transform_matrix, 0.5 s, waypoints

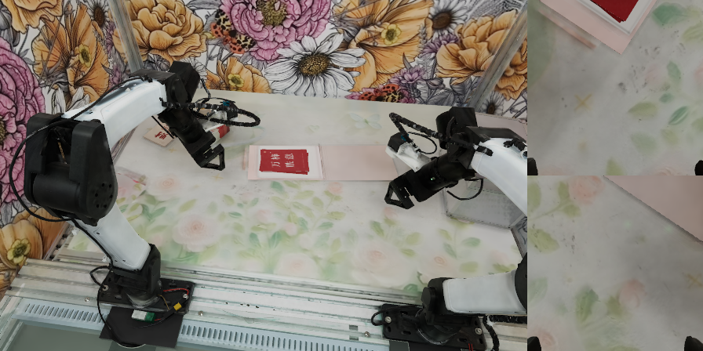R 261 -252 126, 30 27 -91, 64 -77 -1, 95. L 306 212 148, 22 -32 -92, -78 -63 3, 94. Camera -246 20 723, 65 7 -76, 11 -99 0
right matrix: 0.708 0.638 0.303 0.261 0.579 -0.770 0.268 -0.252 0.404 -0.014 -0.915 0.126; gripper: 0.095
left matrix: 0.591 -0.776 0.220 0.306 -0.709 -0.630 -0.316 0.212 0.384 0.031 -0.923 0.148; gripper: 0.094

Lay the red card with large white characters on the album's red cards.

right matrix: 0.705 0.643 0.299 0.261 0.582 -0.765 0.274 -0.251 0.405 -0.019 -0.914 0.126
left matrix: 0.665 -0.689 0.287 0.277 -0.629 -0.725 -0.282 0.236 0.402 0.007 -0.916 0.137; gripper: 0.095
